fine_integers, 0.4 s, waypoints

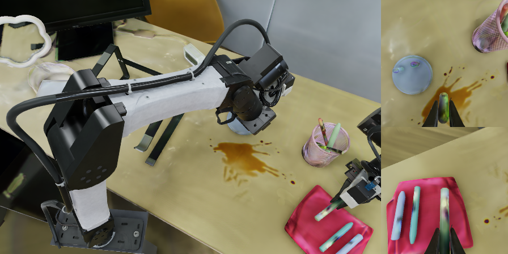R 97 -141 82, -41 56 -72, 79 62 2, 12. L 272 35 120, 20 -40 -89, -79 -61 10, 12. Camera -75 148 695, 48 8 -87, 9 -100 -4
9688,-14061,8190,-10515,-21825,-4545,1162,27182,3510,11975,25325,-12089,5241,1228

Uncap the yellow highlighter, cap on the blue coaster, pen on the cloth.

6723,-14210,5034,-10752,-21743,-4069,0,31129,4255,8115,27495,-12891,2343,0
